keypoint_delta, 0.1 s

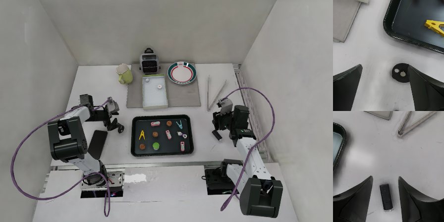R 277 852 439, -29 59 75, 93 -3 37, 42. L -257 895 463, 78 55 31, 36 2 -93, 74. Camera 969, 1 87 50, 100 -1 0

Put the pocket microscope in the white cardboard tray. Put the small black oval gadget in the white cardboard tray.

R517516478473503471464507490 L496508491505487470519496484
